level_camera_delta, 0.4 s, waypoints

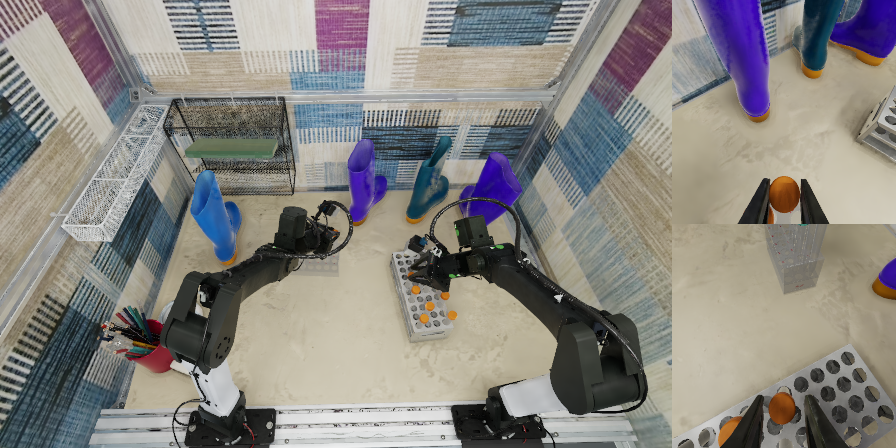R 195 745 433, -67 70 25, 34 -1 94, 30. L -14 743 562, 61 48 63, 72 -1 -69, 20. Camera 889, -1 78 62, 100 1 0

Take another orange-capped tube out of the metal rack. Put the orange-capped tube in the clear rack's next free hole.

R500503498499500499501 L500505498498500501499
